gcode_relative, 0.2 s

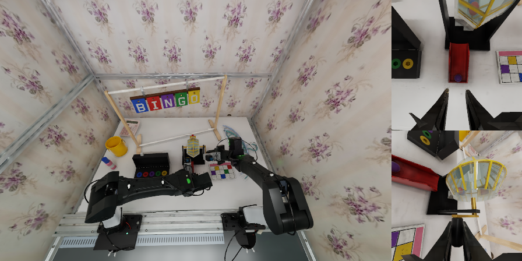R 329 -152 122, 45 71 -54, 74 4 67, 17. L 193 -29 94, 54 4 -84, 7 -100 -1, 31. Camera -56 -60 791, 64 -2 -77, -2 -100 1

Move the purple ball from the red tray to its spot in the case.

T1 G91 G1 X-0.1 Y-0.4 Z-1.2 A0.1 B0.2 C0.0 S12.5
T2 G91 G1 X0.0 Y0.0 Z0.0 A0.0 B0.0 C0.0 S30.1
